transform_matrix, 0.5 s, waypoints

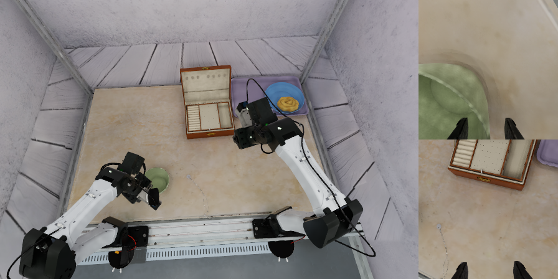R 289 -163 236, 40 31 -86, 34 -93 -17, 44. L 160 211 59, 8 -18 -98, -74 65 -18, 35. Camera -86 -35 944, 47 -2 -88, -5 -100 -1
right matrix: 0.852 0.339 0.398 0.289 0.224 -0.925 0.306 -0.163 0.472 -0.172 -0.865 0.236; gripper: 0.044
left matrix: -0.665 -0.743 0.080 0.160 -0.743 0.646 -0.177 0.211 0.080 -0.177 -0.981 0.059; gripper: 0.035

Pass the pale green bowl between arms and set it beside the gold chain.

right matrix: 0.852 0.339 0.398 0.289 0.225 -0.925 0.307 -0.163 0.472 -0.172 -0.864 0.236; gripper: 0.045
left matrix: -0.663 -0.744 0.083 0.148 -0.745 0.644 -0.175 0.206 0.077 -0.177 -0.981 0.128; gripper: 0.036
